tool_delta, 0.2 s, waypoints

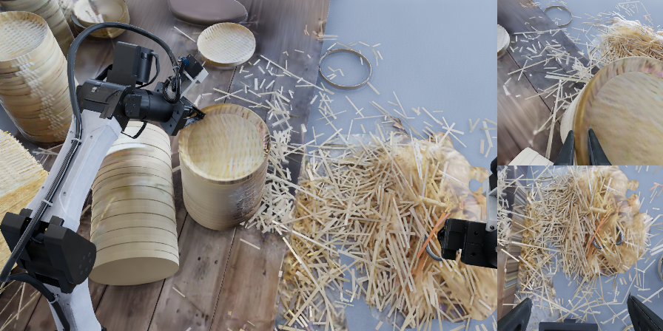R 375 650 242, 6 88 48, 99 1 -14, 92. L -109 678 533, 63 68 38, 60 -11 -79, 12. Camera 954, 0 86 51, 100 0 0

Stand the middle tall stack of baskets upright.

R498479509502503499500 L492502507497495498538
